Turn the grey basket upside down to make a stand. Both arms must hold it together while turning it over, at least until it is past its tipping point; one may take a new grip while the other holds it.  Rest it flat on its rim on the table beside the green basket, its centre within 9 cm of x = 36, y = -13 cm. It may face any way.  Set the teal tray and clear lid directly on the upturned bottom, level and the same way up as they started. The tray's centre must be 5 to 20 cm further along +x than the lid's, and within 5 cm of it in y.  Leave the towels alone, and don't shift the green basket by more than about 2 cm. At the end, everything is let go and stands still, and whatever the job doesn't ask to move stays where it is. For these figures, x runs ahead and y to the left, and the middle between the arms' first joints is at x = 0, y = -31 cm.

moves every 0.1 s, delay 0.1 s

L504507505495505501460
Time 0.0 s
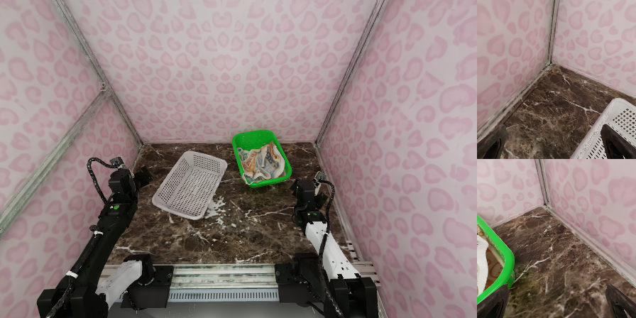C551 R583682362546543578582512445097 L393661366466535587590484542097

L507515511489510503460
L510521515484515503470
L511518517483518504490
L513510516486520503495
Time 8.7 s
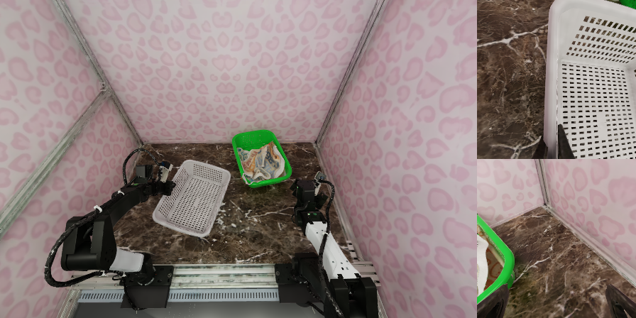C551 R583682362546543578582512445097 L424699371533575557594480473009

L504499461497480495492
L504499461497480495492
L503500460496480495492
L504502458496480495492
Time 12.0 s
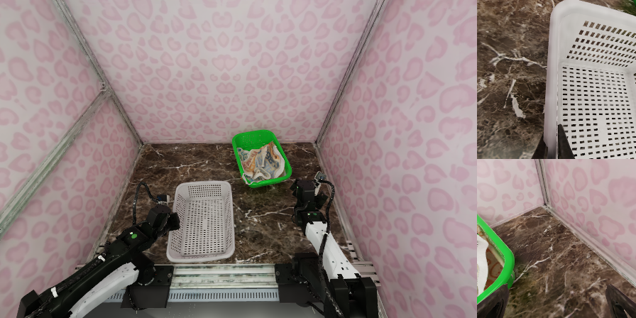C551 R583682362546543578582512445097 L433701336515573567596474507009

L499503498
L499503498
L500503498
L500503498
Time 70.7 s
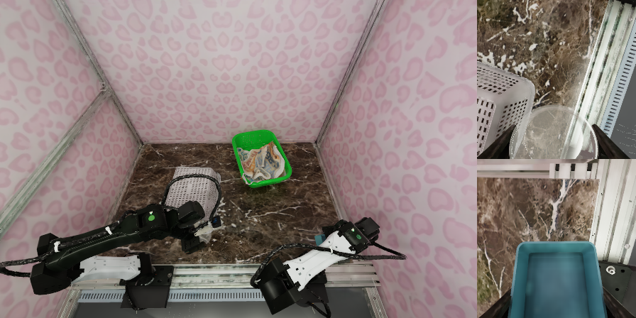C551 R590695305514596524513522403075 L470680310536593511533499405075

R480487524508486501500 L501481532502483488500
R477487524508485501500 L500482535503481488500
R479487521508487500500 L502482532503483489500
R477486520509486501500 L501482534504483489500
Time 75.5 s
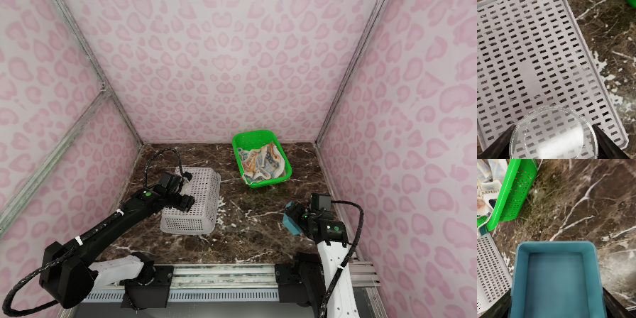C551 R558686328480583551568550446075 L446690351524586545590497457075

L497517494497501502500
L497514494497501501500
L497513494497501501500
L497512494497501502500
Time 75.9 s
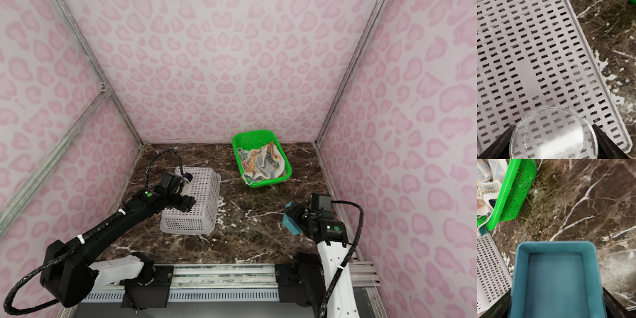C551 R558686328480583551568550446075 L446691351524586544590497457075

L496513493497501502500
L496511494497500502500
L497507496
L499502499
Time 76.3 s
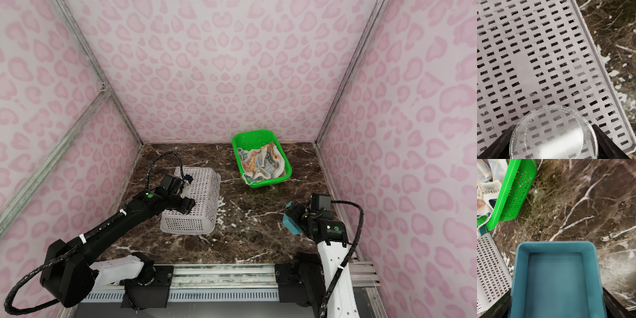C551 R558686328480583551568550446075 L445694350523588542590497457075

hold
hold
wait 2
L499501499500500500522
L499501499500500500522
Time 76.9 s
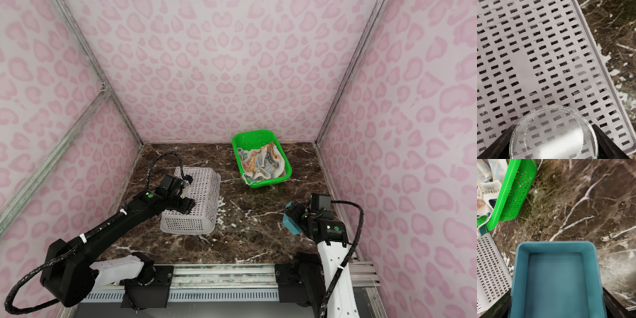C551 R558686328480583551568550446075 L445694350523588542590497457083

L500500499500500500514
L500499500
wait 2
L499484498
L498469496
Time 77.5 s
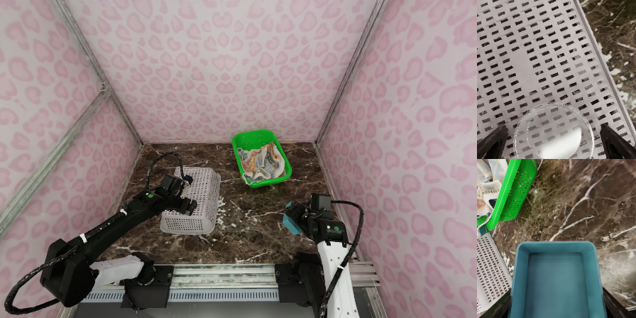C551 R558686328480583551568550446075 L445695349523588541590497457096

L498464496
L499452497
L497451493
L496458492
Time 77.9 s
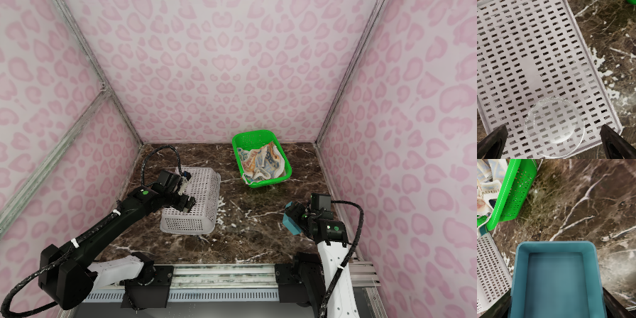C551 R558686328480583551568550446075 L445684349523588542590497457096

R496494512501495498500 L492470493499498500500
R492487525503490496500 L487483494499497501500
R489481536504486494500 L484489496499495501500
R487479541507485492500 L485486499500495500500
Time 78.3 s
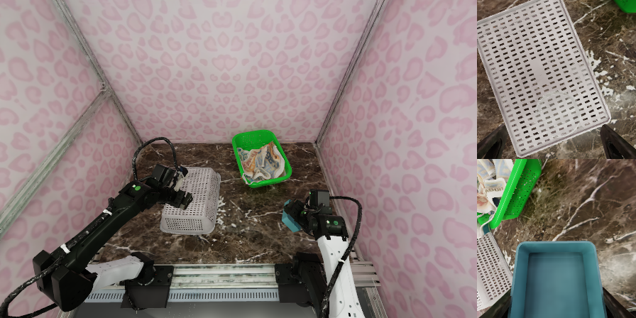C551 R556683333477584549573548451075 L442679348521588541591497459096

R486478541508485491500 L486483501501495499500
R485478540509485491500 L486481502502495499500
R482479539509485491500 L486482502503495499500
R479479538510484491500 L486483502502495499500
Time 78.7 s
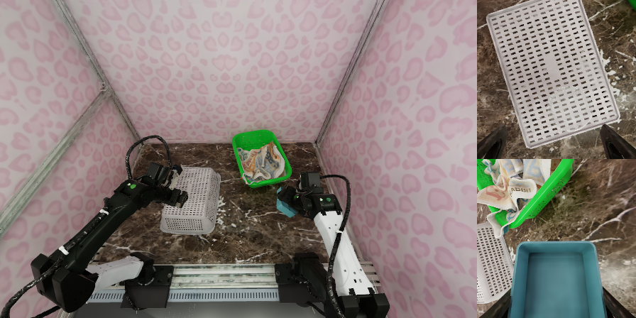C551 R550678346474584548583545466075 L437677349518589542594497465096

R478481534509485492500 L487484502502495499500
R475484532510484492500 L486484502502494499500
R472486530510483491500 L486486501502494499500
R474489524509485492500 L488487501502495499500
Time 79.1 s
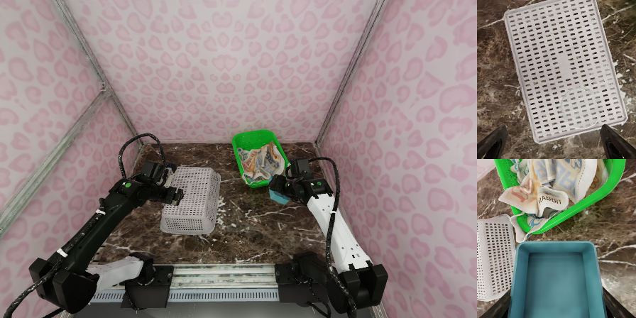C551 R541673356470582548590541485075 L432676350515589543596498472096

R471490522510485492500 L487486501503495499500
R468491521511484492500 L486485502503494499500
R472492517510486493500 L488485502503495499500
R469492517510485493500 L488486501503495499500
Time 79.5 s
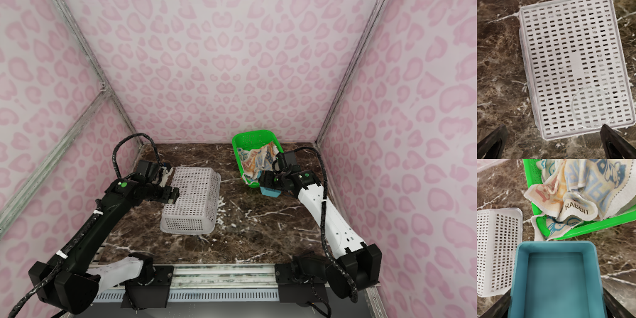C551 R530672361466581548593536504075 L427675350512589544598498478096

R466492516511484493500 L487486501503495499500
R468492515510486494500 L488487500503495499500
R465493514511486494500 L488487500503495499500
R463493513511486494500 L488488500503495499500
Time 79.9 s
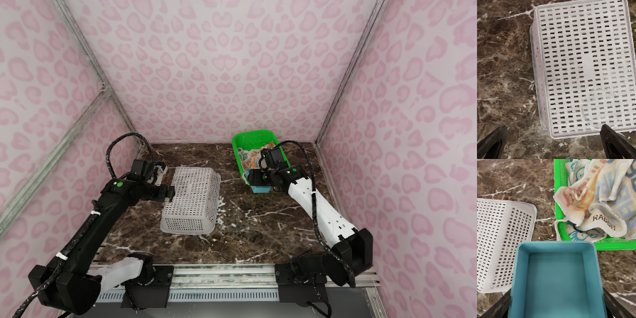C551 R520671364463580547593530522075 L423675351509589545599498484096

R462492512511486495500 L488489500502495499500
R460493514511486495500 L488489499502495499500
R460494515511487496500 L489489499502496499500
R457495516511487495500 L488489499502495499500
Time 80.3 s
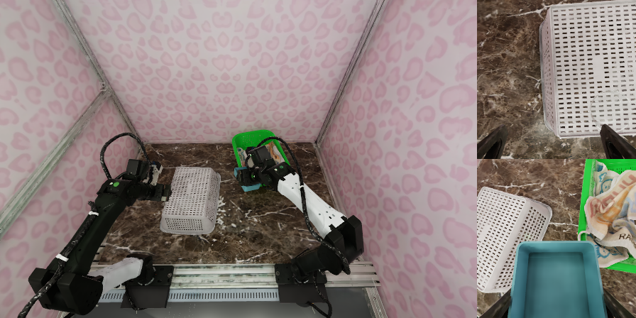C551 R507671367459578546589524539075 L419675351506589545599498490096

R469495513509491497500 L492489499503497499500
R469495514509492497500 L493489499503497499500
R467496516509493498500 L492489498503497499500
R459497519510491498500 L490490498502496499500
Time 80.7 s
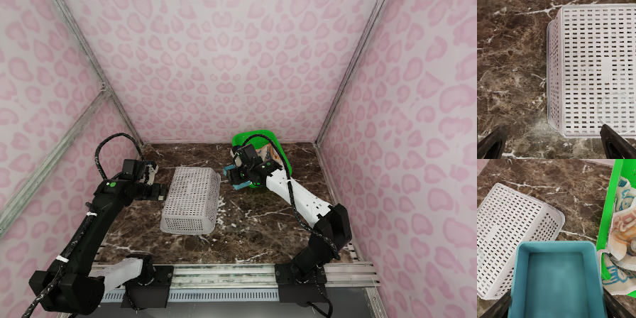C551 R496671371456577546585518549075 L416674351505589546600498495096

R466498515508493498500 L492491498502497500500
R467500514507494498500 L492491498502497500500
R465498515508494498500 L491491497502496500500
R458497517509493499500 L488491497502495500500
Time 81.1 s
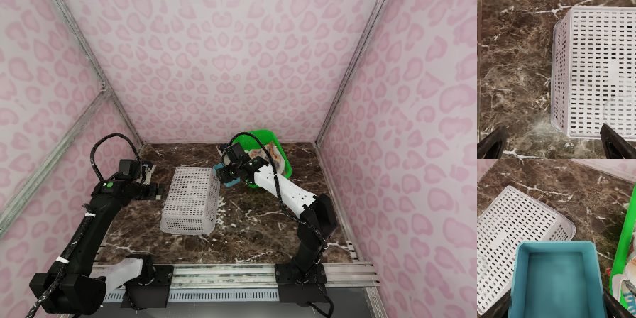C551 R485673375454576545581514558075 L412674351502588547600498499096

R466499513507494499500 L492492497502496500500
R466501512507495499500 L492492497501496500500
R464500512507495499500 L491493497501496500500
R457499514508494499500 L488493496501495499500
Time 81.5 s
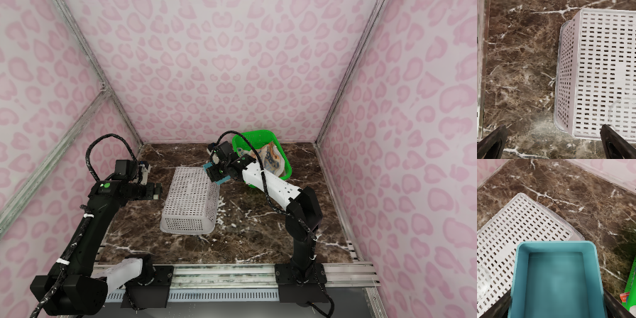C551 R474675378452575545576511564075 L410674350500588547600498503096

R465499510506495499500 L491493497501496499500
R466503508506495499500 L492492496502496500500
R465504507506495498500 L492492496502497500500
R460504508507494498500 L490492495502496500500
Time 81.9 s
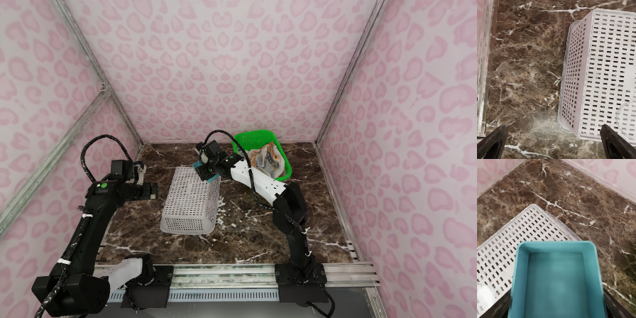C551 R462676381449573545572507569075 L406673350498588547600498508096

R466506505505495498500 L491494496501496500500
R473511501504496497500 L494495496
R480512501503497497500 L495495496501498499500
R482511502503498498500 L495495496501498499500
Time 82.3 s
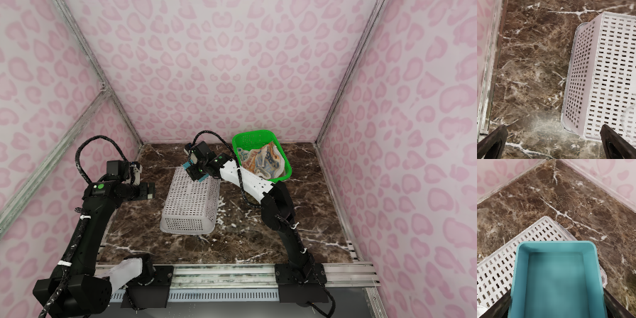C551 R451679383446572544567504574075 L403673349496588547599498512096

R484510501503498498500 L496495496501498499500
R486509500503499498500 L498495496
R487506500503499499500 L499495497
R488503501503500500500 L499495497501499500500
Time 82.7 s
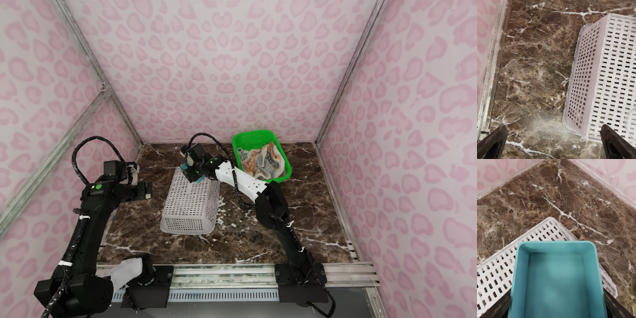C551 R447682383447573543565502576075 L401673349495588547599498515096

R488503501503500500500 L499495497
R488503502503500500500 L499495497
R488503501503499500500 L498495496
R490502501503500500500 L498495496500499500500
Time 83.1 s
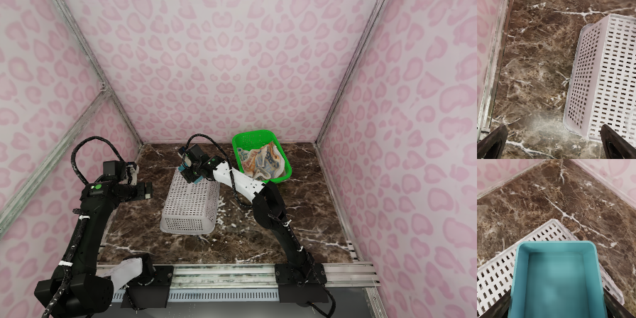C551 R445684383446572543564502577075 L401673349495588547599498515096

R493501500 L499495497
R494499500 L500495497
R495498501 L500495498
R495498501 L500495498
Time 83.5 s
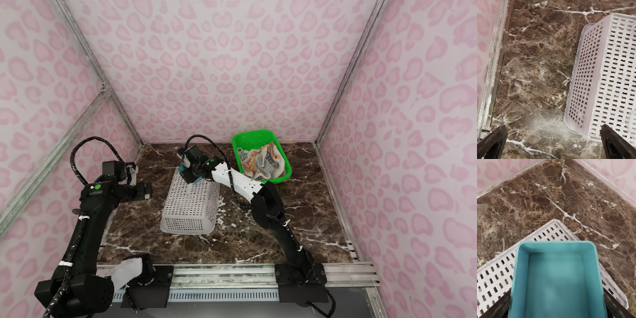C551 R444684383446573543564501577075 L401673348495588546599498516096

R495498501 L500494499
R495498501 L500494500
R496499501 L500494501
R498499501 L500495501
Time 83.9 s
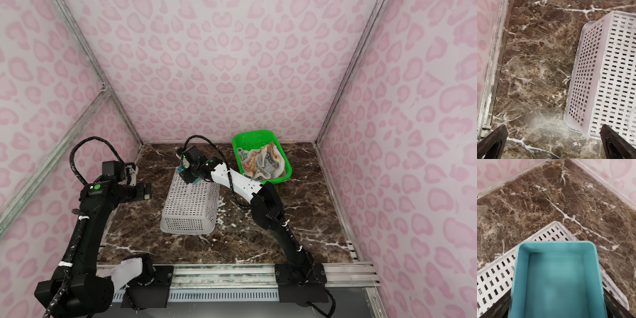C551 R443684383446572545564500577075 L401672348495588546599498516096

L500498500
L500499500
hold
R501510500
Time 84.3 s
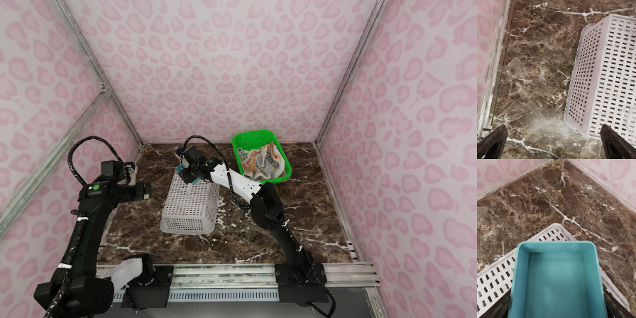C551 R443684383446571545564500577075 L401672348495588547599498516096

R501518500
R501525499
R503527498
R502521499
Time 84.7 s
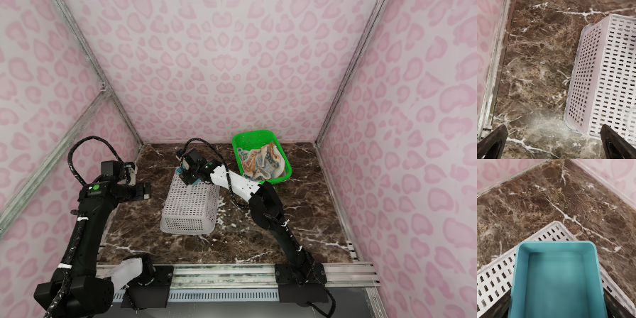C551 R443689383446571545564500577075 L401672348495588547599498516096

R502516500
R502515500
R503514499
R504514499
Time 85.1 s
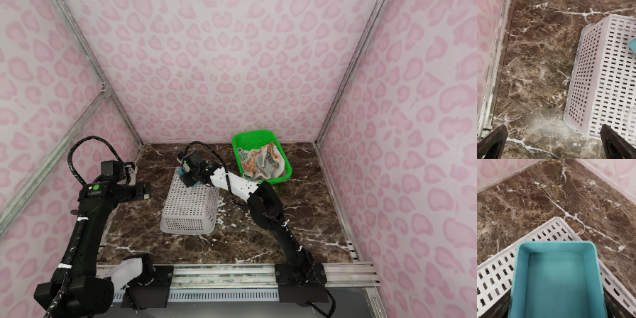C551 R442691383445570546564500577075 L401672348495588547599498516096

R504517498
R505519498
R505517498
R505514498
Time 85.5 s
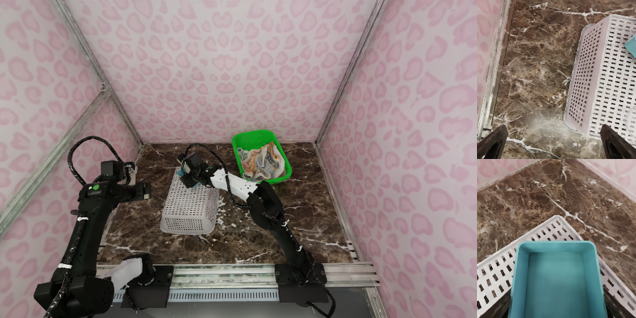C551 R442694383445570546564500577075 L401672348495588547599498516096

R504512498
R505512498
R505512498
R505513498498500498500
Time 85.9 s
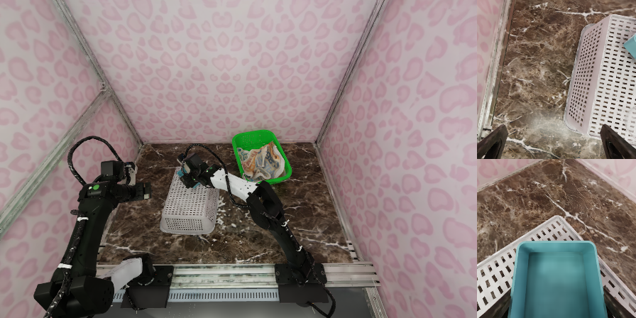C551 R442694384445570546564500577075 L401672348495588547599498516096

R505511498
R503506499
R503503500
R503503499
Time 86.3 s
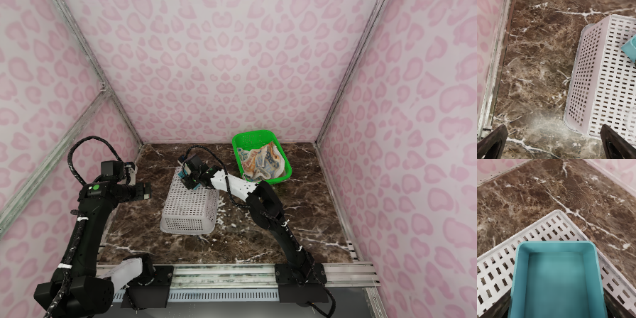C551 R442696383445570546564500577075 L401672348495588547599498516096

R502503498
R502503498
R502503498
R502503498
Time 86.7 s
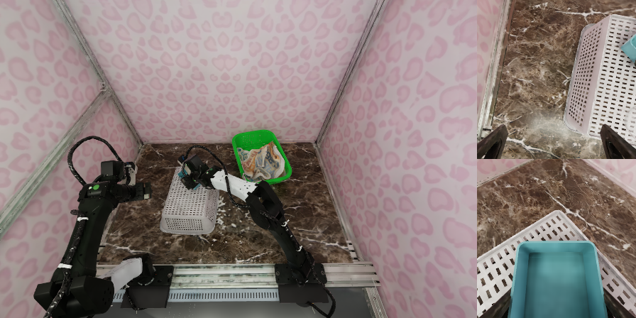C551 R442696383445570546564500577075 L401672348495588547599498516096

R502503498
R502503498
R502503498
R502503498
R502503498499500498522
R502503498499500498522
R502500499499500499514
R499496502
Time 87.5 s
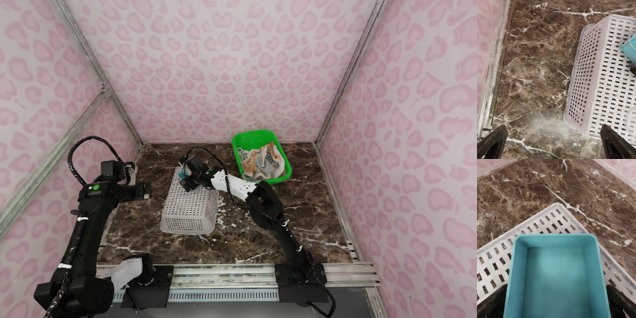C551 R443698383447572545564500577096 L401672348495588547599498516096

R499496502
R498496501
R501479498
R505462496
R507446495
R507431495503500503500
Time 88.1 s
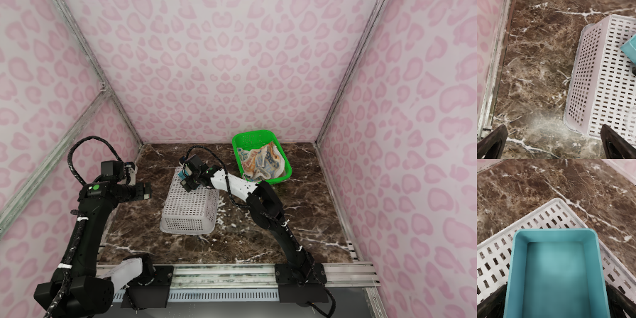C551 R445697381450576542564499577096 L401672348495588547599498516096

R515422488504500505500
R525421480505500506500
R526434479505500505500
R522453482504500505500
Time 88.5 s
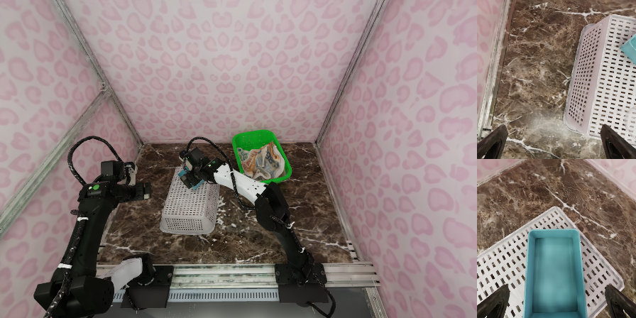C551 R451679377449574543564499577096 L401672348495588547599498516096

R514472487503500504500
R510487490
R507487493
R506480494503500504500
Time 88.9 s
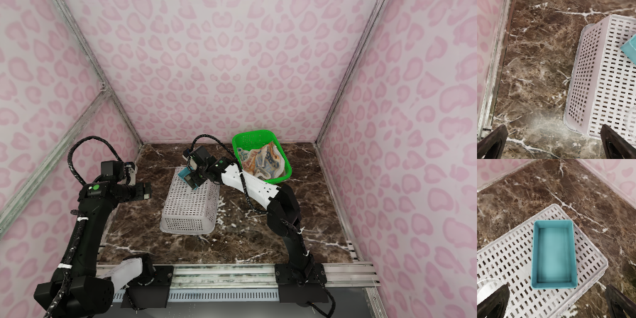C551 R456678373450576543564499577096 L401672348495588547599498516096

R506474494504500505500
R506470494504500505500
R505471494504500505500
R503475496504500505500
